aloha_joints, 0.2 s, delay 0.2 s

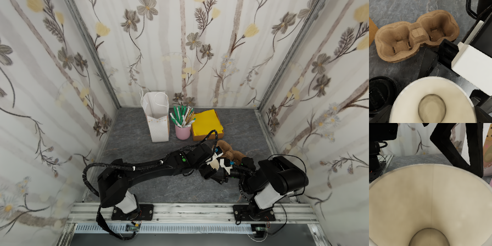R joints 15 94 3 75 -64 -14, 193 -98 94, 20 97 -13, 98 -20 -1, 82. L joints -63 90 64 -19 2 0, 197 -87 154, 30 -63 -72, -91 -42 0, 88. Camera -128 56 883, 63 -1 -78, 0 -100 1
[-1.097, 1.573, 1.113, -0.329, 0.032, 0.008, 0.94, 0.257, 1.649, 0.052, 1.310, -1.111, -0.250, 0.88]

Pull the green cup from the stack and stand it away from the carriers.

[-1.081, 1.446, 1.144, -0.406, 0.061, 0.003, 0.90, 0.257, 1.649, 0.052, 1.310, -1.111, -0.250, 0.85]
